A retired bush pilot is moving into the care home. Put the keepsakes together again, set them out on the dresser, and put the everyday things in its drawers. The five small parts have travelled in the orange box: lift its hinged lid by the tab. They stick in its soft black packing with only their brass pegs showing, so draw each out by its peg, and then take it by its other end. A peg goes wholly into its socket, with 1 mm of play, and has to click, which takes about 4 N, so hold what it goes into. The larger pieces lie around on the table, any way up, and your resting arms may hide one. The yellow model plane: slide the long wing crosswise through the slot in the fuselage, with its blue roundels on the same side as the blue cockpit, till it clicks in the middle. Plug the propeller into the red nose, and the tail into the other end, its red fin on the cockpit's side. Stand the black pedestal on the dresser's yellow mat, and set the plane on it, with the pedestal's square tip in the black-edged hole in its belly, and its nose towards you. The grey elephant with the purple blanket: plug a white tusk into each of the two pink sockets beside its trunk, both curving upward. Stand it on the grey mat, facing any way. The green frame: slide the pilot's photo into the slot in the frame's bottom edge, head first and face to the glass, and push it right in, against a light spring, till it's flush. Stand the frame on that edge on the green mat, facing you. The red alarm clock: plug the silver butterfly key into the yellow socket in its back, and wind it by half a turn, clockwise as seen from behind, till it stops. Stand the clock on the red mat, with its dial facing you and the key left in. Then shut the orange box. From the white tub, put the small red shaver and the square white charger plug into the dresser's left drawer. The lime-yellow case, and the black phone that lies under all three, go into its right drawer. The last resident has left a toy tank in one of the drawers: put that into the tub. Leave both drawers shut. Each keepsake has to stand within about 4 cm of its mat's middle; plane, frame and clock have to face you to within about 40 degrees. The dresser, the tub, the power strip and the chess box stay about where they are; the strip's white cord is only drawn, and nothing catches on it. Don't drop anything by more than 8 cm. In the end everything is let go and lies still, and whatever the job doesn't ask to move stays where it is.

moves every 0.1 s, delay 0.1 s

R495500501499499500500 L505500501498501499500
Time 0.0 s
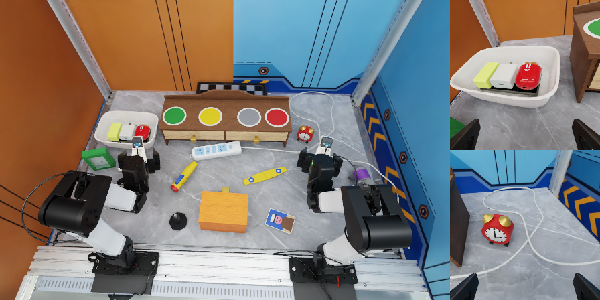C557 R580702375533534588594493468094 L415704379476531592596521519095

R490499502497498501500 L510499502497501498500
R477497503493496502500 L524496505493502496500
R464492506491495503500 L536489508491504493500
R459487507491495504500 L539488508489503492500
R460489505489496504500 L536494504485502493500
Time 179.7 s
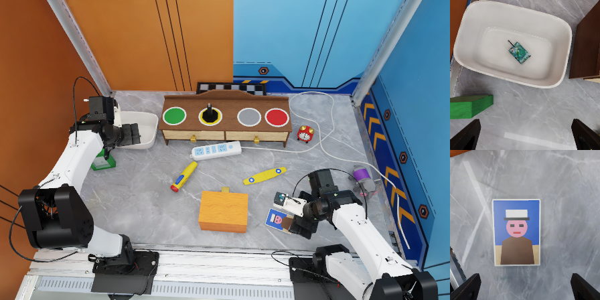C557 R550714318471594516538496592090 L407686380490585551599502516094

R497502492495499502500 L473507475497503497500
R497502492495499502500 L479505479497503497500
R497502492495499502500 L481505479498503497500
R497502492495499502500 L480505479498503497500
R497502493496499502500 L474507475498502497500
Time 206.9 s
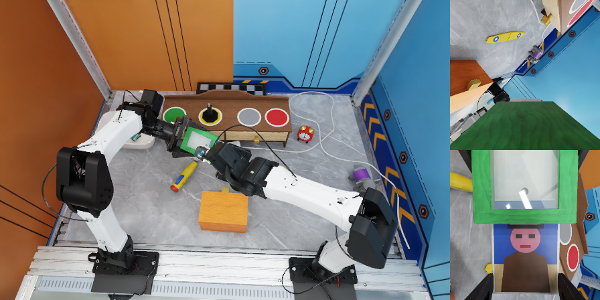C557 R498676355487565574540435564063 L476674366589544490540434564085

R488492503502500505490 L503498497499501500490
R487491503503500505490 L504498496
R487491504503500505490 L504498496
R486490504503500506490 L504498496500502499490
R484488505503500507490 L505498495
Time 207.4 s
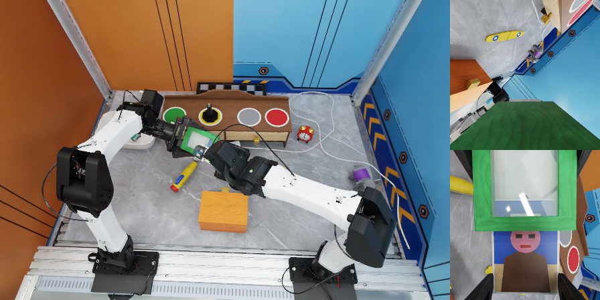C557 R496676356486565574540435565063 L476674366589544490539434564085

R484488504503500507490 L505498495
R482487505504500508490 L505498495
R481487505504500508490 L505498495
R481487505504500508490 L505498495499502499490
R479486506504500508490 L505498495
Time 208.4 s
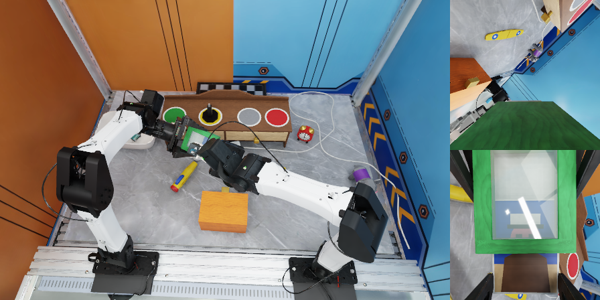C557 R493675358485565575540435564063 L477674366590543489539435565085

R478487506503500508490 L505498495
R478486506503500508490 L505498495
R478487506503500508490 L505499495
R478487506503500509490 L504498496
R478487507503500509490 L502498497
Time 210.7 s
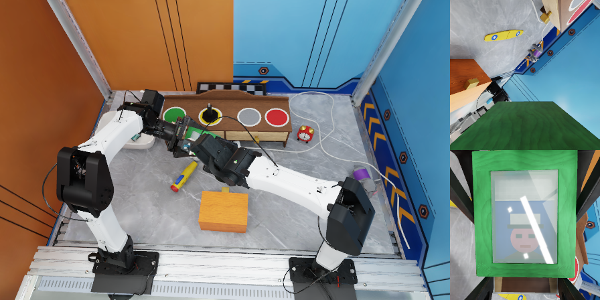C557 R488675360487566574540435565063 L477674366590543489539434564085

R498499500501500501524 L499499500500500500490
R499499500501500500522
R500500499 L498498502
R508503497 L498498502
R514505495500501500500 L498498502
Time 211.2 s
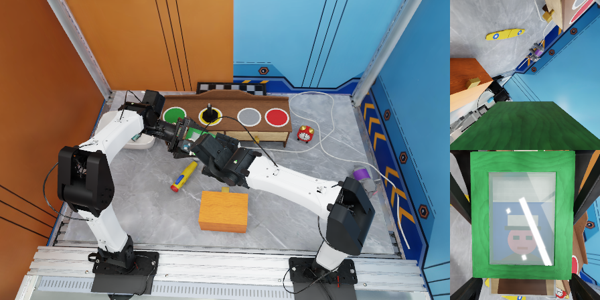C557 R489675360487566574539435565086 L477675365589543488540435564085

R516505494 L498497502
R517503494 L496497504
R517504494500501499500 L494497505
R516505494 L494497506
R515506494 L494497506
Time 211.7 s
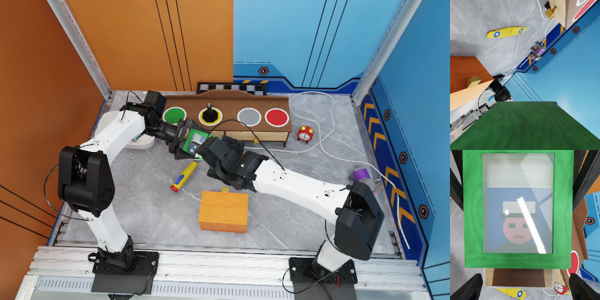C557 R493676359488566574540435565086 L478675364589543487541435564085

R514506495 L494496506
R514505495500501498500 L494496506
R511504496 L494496506
R510504495 L494496506
R511504495 L495496506
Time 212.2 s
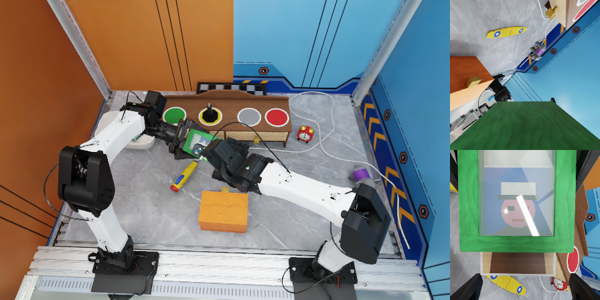C557 R496677358488566574540434564086 L478675364589543487541435564085

R511504496 L496496505
R509503497 L496497505
R507503497 L496497504
R506504497 L496497504
R506504497 L496497504
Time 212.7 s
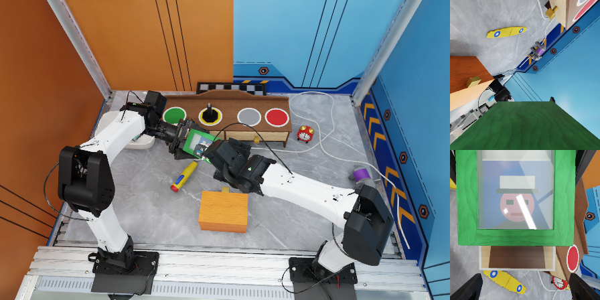C557 R497677357489566574540434564086 L478675364589543487541435564085

R506504497 L496497504
R506504497 L496497504
R506504497 L496497504
R506503497 L497497503
R504500498 L499497502
R503499499 L500497501
R502500499 L500497501
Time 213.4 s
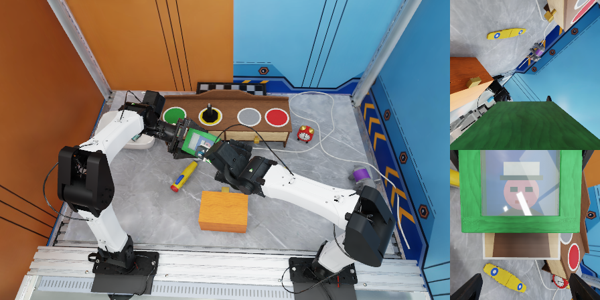C557 R498678357489566574539434564086 L477675365589543488540435565085

R502501499 L500497501
R502501499 L500497501
R502500499 L500497501
R502500499 L500497501
R502501499 L500497501
R502501499 L500497501
R502500499 L500497501
R502500499 L500497501
R502500499 L500497501
R502501499 L500497501
R502501499 L500497501
R502501499 L500497501
R502500499 L500497501
R502500499500501499460 L500498500
R502501499500501499460 L499498500
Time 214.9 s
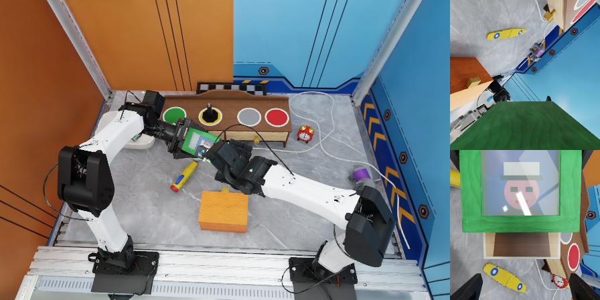C557 R498678357489566574539434564078 L477675365589543488540435565085

R502501499500500499462 L499499500500500500490
R502501499500500499483 L499500500
R501501499500500499491
R500501500
R497500501
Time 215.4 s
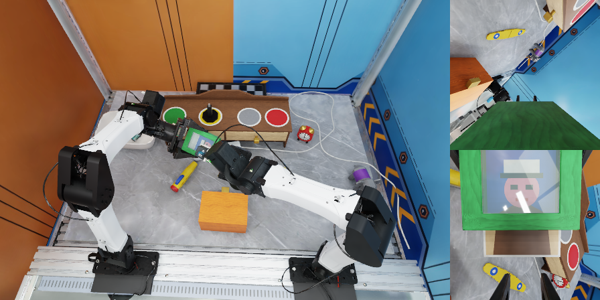C557 R499678357489566574539434564031 L477675365589543488540435565085

R494500502
R493500503
R490500504
R488501505
R487502505499500499500
R488503505
R487502504
R488502504499500500500 L500500499
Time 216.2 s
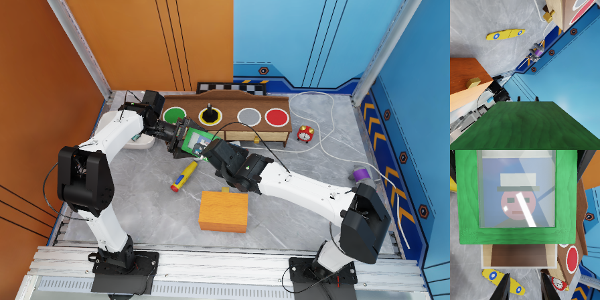C557 R496677358489566575540434564031 L477675365589543488540435564085

R488502503 L501500499499501499490
R488501503499500502500 L502499498
R487500502 L502499497
R486500502499499503500 L503500497
R484498502500499504500 L504500496498501499490
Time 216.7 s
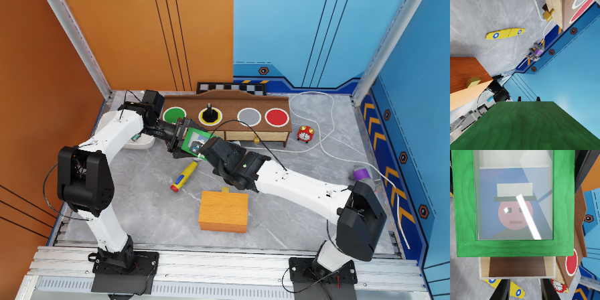C557 R495676360489565575540434563031 L477674365590543488540435564085

R483498502500499505500 L504500496
R481496503500498506500 L505500495498502499490
R479495503501498507500 L505500495498502498490
R477494503501498507500 L505500494498502498490
R476494503501498507500 L505500494498502498490
R475493503501498508500 L505501494497502499490
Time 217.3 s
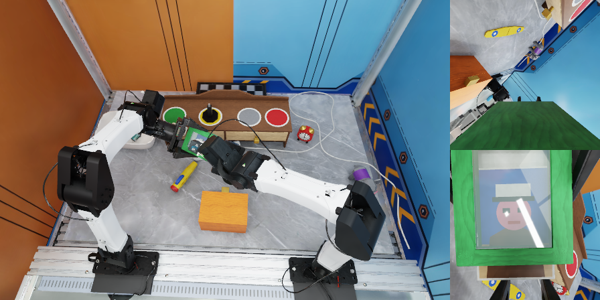C557 R493676360488565575541434563031 L477674365590542487539434564085

R476493503501498508500 L505501494497502499490
R475494504501498507500 L505502494498502499490
R475495504500498507500 L505502495
R475496504500498506500 L505502496
R476496504500498506500 L505503496
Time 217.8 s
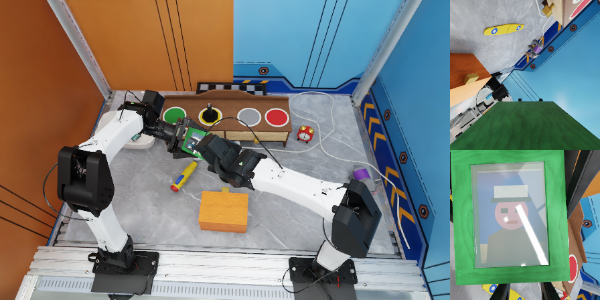C557 R490674361486563576542435563031 L477673364590541487539435565085

R475496504500498505500 L505503495
R474496504500498506500 L506503495
R473496504500498506500 L506503495
R473496503500497507500 L507503493498502500490
R473495503501497508500 L507503493497503500490
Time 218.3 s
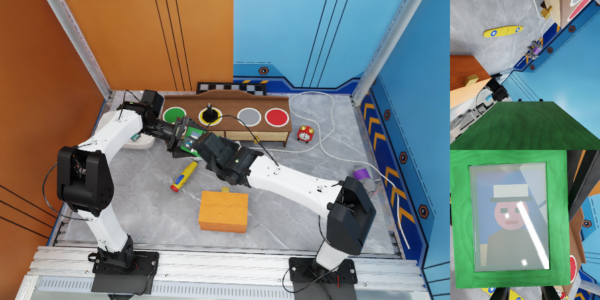C557 R490674362488564576541434563031 L477673365590541488539434565085

R474495502501497508500 L508502492497503500490
R474495502501497508500 L508502492497503500490
R474495502501497509500 L508502492497503499490
R474495502501497509500 L508503492496503499490
R474495502501497509500 L508503492496503499490
R474495502501497508500 L508503492496503499490
R474495502501497508500 L508503492496502499490
R474495502501497509500 L508503492496502499490
R474495502501497509500 L508503492496502499490
R474495502501497509500 L508503492496502499490
R474495502501497509500 L508503492496502499490
R474495502501497509500 L507502492497502499490
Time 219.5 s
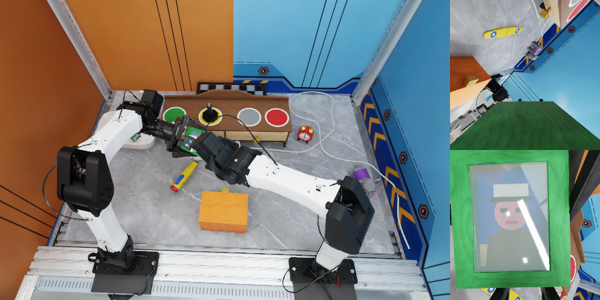C557 R490674363489564576541434562031 L477673365590541488539434564085

R474495502501497509500 L506502492497502500490
R473495502501497509500 L506502492497502500490
R473495502501497509500 L506502492497502500490
R473495502501497509500 L505502493497502499490
R472494502501497510500 L503501494498502499490
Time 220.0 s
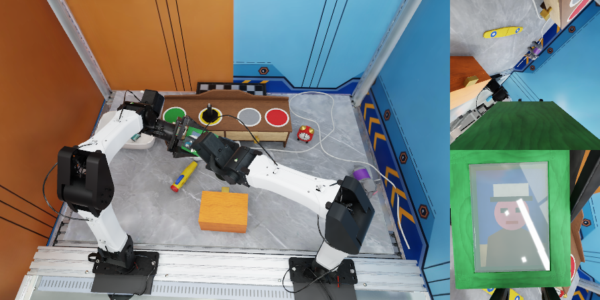C557 R490675363489564576541433562031 L477673365590541488539434564085

R473494502501497510500 L501500497499501499490
R473494502501497509500 L499500499500501500490
R479496502501497507500 L499500500
R485497501501498505500 L499499500
R495497498500499503500
R504497494500500501500
R513495486
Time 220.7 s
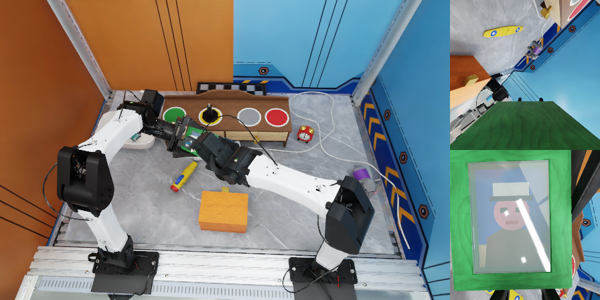C557 R490675363489564576541433562031 L477673365590541488539434564085

R521492478 L498501502
R518492480 L496502505
R512494485 L496504506
R505500492 L496505506
R502506495 L496505506
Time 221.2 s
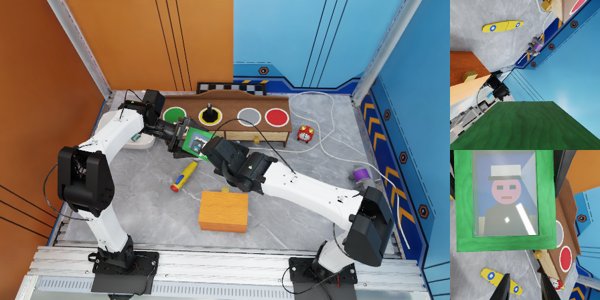C557 R496671357487563577542433562031 L478672363590540485540434564085

R501506496 L495505507
R500505496 L495505508501498502490
R500505496 L491505513504497508490
R500505496 L487505517508496513490
R500505496 L481507523511494520490
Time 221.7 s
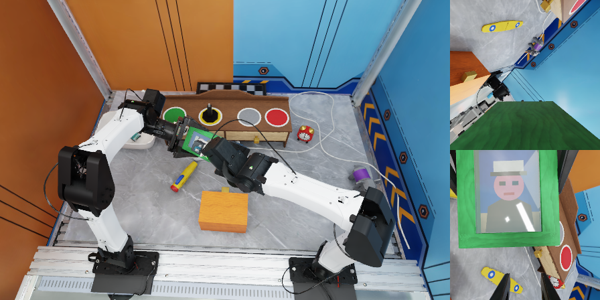C557 R496671357488563576542434562031 L478671364590541486540433563085

R500505496 L477511526513493525490
R500505496 L472514529513493529490
R500504497 L469516531513493531490
R500503499 L466518533513493532490
R500502500 L464521534512493533490
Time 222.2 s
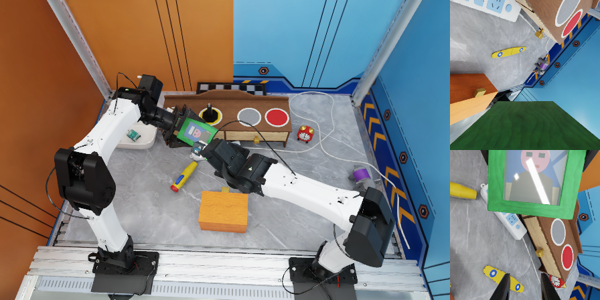C557 R496672356488564576542434562031 L474669372579561498553434553085

R500502500 L462520535513493533490
R500502500 L462518536513494533490
L461514536514494533490
L461511537515494533490
L459508538516494534490
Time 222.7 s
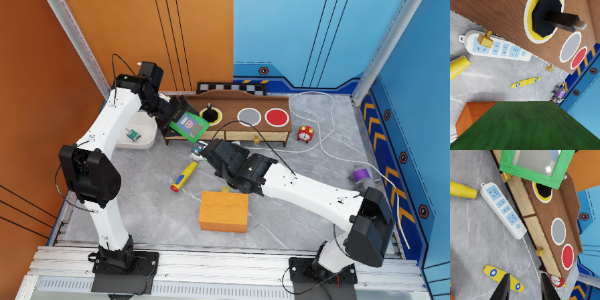C557 R496672356488564576542434562031 L466671383558581512569444546085

L458506539516494534490
L457504541516493534490
L456503541516492534490
L455503542516492534490
L454502544516492534490
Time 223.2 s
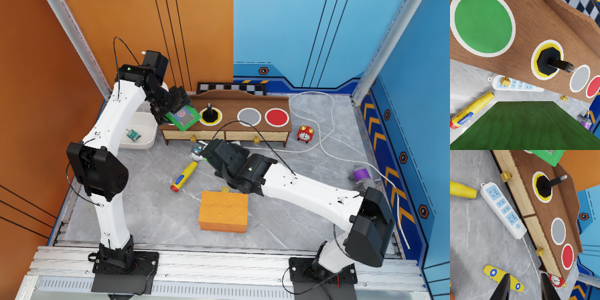C557 R496672356488564576542434562031 L459670394532590528583459538085

L454504546516491535490
L454505547515491535490
L460504538512491529490
L463505535511492526490
L465505531509492524490
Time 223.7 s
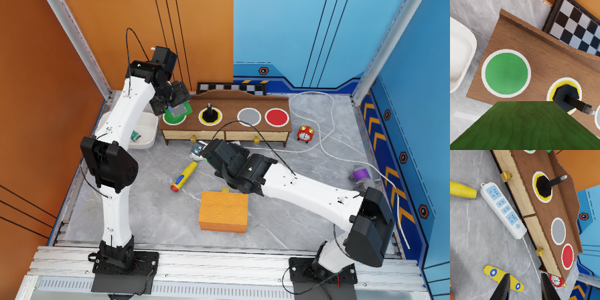C557 R496672356488564576542434562031 L451673405506592540591479536085

L467504531509492523490
L471506527507493519490
L474508519504493516490
L476506514503494514490
L477505513503494513490
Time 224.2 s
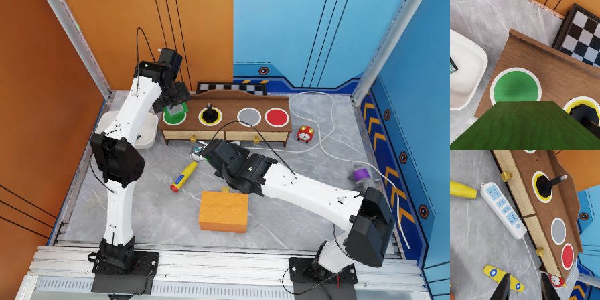C557 R496672356488564576542434562031 L448678411494591541593490536085

L478505512502494512490
L478505511502494512490
L478505511502494512490
L478505509502494511490
L478502510503494511490
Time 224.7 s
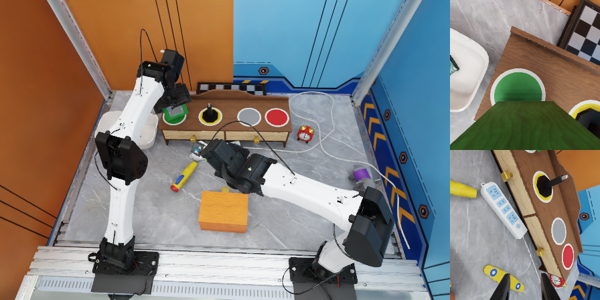C557 R496672356488564576542434562031 L448681411492592538593493536085

L479499510504495511490
L479498511505495510490
L479498511505494510490
L479498511505494510490
L479498511505494510490
L479498511505494510490
L479498512506494510490
L479498512506494510490
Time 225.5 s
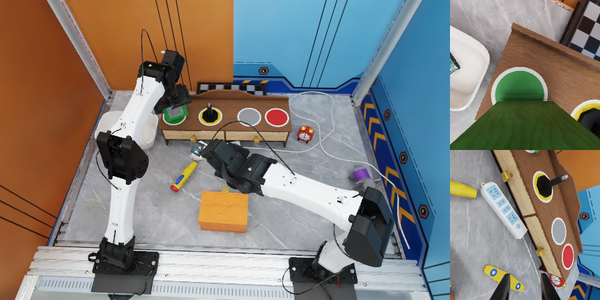C557 R496672356488564576542434562031 L448682411491593537593494536085

L480498511505495510490
L481498510505495509490
L482498510505495509490
L482499510505495509490
L482499510505495509490
L482499510505495508490
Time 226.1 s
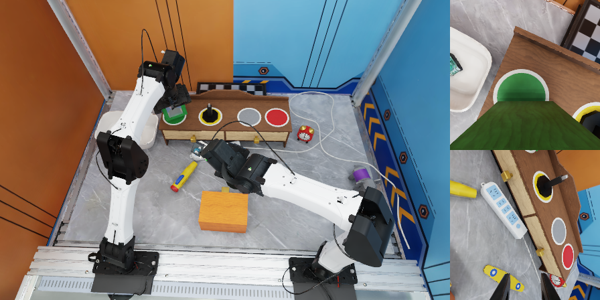C557 R496672356488564576542434562031 L447681412490592538593496537085

L482499510504495508490
L482499509504495508490
L482499509504495508490
L482499509504495508490
L482499509504495508490
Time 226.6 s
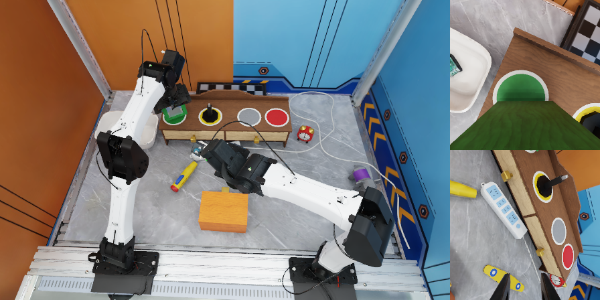C557 R496672356488564576542434562031 L447681412490592538593495537085

L482499509504495508490
L482498509504495508490
L482499509504495508490
L485498508504496508490
L486497507504496507490
L486497507504496507490
L481497510506495509490
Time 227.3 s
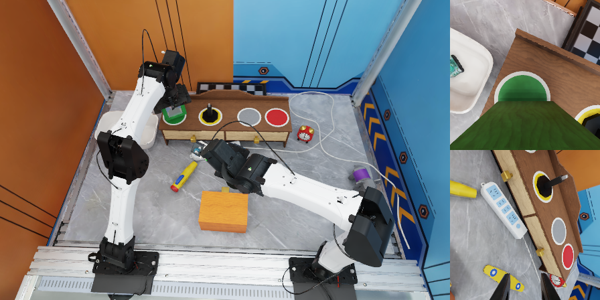C557 R496672356488564576542434562031 L447682412488592538593497537085

L478496512507494511490
L477496513507493512490
L479493511507494511490
L481493510506494509490
L483494509506495508490
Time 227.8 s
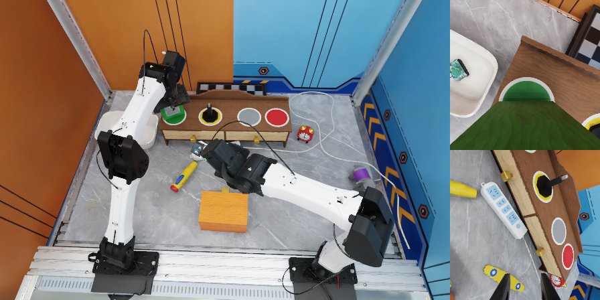C557 R496672356488564576542434562031 L445682413484590540592500539085

L487495506504496506490
L491496505503497504490
L493497502502498502490
L495497501501498501490
L494497501
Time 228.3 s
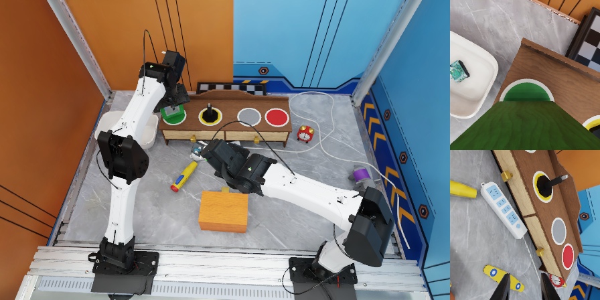C557 R496672356488564576542434562031 L445682414483590540592500539085

L493497501501498503490
L491497503502498503490
L491497503502497504490
L490497504502497504490
L490497504502497504490
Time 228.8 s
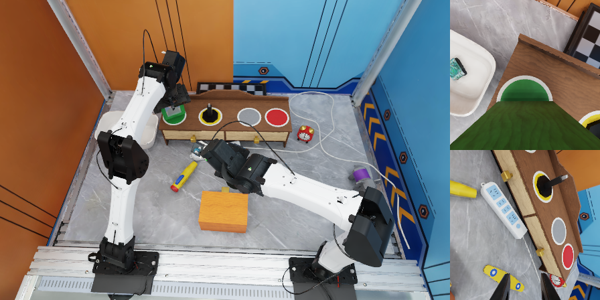C557 R496672356488564576542434562031 L445682413486591539592498538085

L490497504503497504490
L490499504502497504490
L490499504502497504490
L490498504502497504490
L490499504502497504490
L490499504502497504490
L490499504502497504490
L490499504502497504490
L490499504502497504490
L491498504502497504490
L491499504502498504490
L493499503502498503490
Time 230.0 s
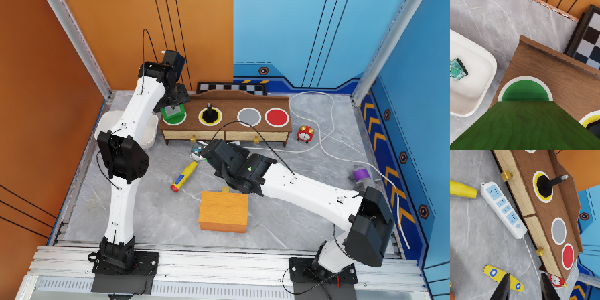C557 R496672356488564576542434562031 L445681413485591540592499538085

L494499503502498503490
L494499503502498503490
L494499502501498503490
L495499502
L495499502
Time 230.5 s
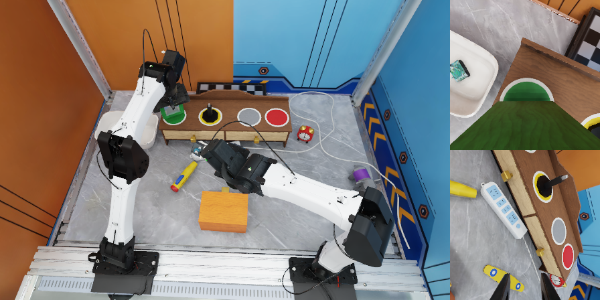C557 R496672356488564576542434562031 L445681414483590540592500539085

L495499501
L495499501
L495499500
L495500500
L495500501
L495503500
L495506500
L495507500
L496502501503499501490
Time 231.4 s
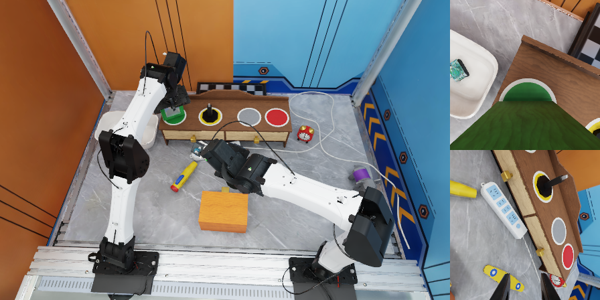C557 R496672356488564576542434562031 L444684414483591539592501539085

L496500502504499501490
L500500500500500500490
hold
hold
hold
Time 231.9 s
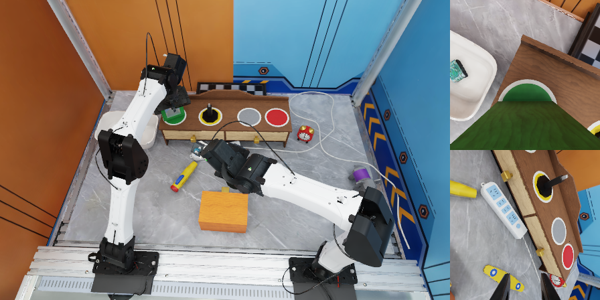C557 R496672356488564576542434562031 L445685414483590540592500539085

L499500498
hold
hold
hold
hold
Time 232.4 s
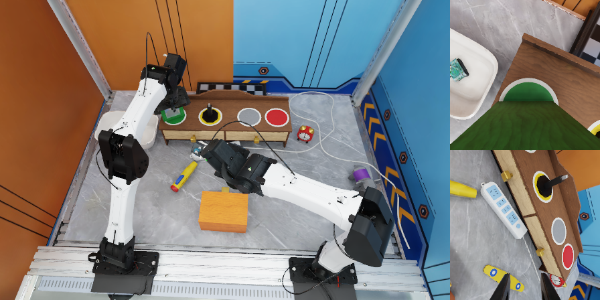C557 R496672356488564576542434562031 L444685413482591539592501539085

R505500502499501500500 L500500500502500500514
R510500504499502500500 L500500500502499500510
R524500508498506501500 L500500500503499501510
R536500511497509502500 L500496499503499501500
R544497513497511503500 L498494499504499501500
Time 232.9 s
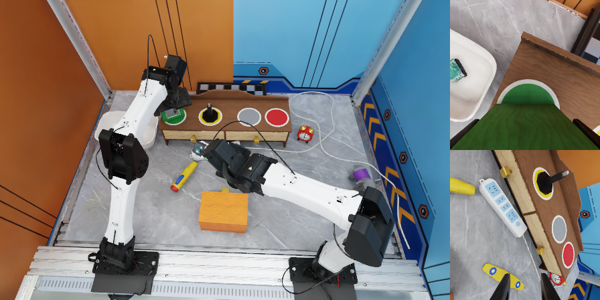C557 R497673356490565575542434562031 L444687414482591539592501539094

R545492512498511505500 L499488496504498500500
R544491510498511506500 L500486494503499500500
R545494510497512506500 L502485492503499500500
R534495507498509505500 L502484492
R533496506498509505500 L505480486
